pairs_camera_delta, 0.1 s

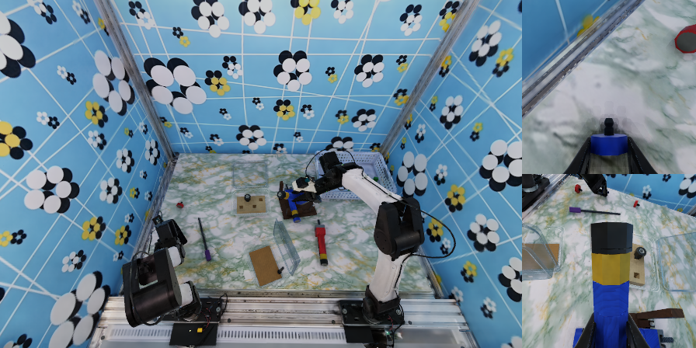R 130 89 863, -83 40 39, -20 -87 46, 26. L -378 265 919, -44 3 90, 79 -48 40, 29. Camera 896, 0 -64 -77

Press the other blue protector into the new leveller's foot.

R: position x=+0 y=+0 z=+0 rotation rx=-0.1 ry=-0.1 rz=+0.0 grip=-25 | L: position x=-1 y=-6 z=-8 rotation rx=-0.2 ry=+0.0 rz=+0.0 grip=-29
